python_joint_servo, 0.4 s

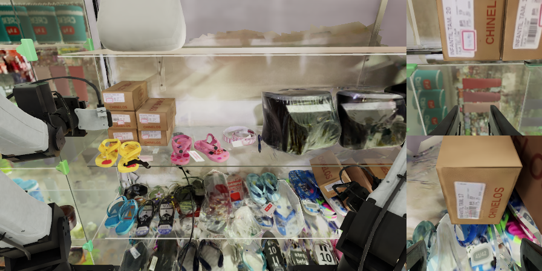R joints -51 142 34 76 -55 23, 329 -459 -139, 94 13 -31, -14 -67 -72, 77. L joints 19 61 21 40 19 90, 349 335 157, 100 0 0, 0 1 -100, 25. Camera -250 -3 336, 91 1 -41, 0 -100 -1
right.servo_j([-0.894, 2.476, 0.588, 1.326, -0.956, 0.394])
right.gripper.move(0.077)
left.servo_j([0.338, 1.067, 0.364, 0.695, 0.340, 1.579])
left.gripper.move(0.025)

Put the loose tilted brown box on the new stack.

right.servo_j([-0.878, 2.482, 0.618, 1.313, -0.942, 0.419])
right.gripper.move(0.076)
left.gripper.move(0.024)
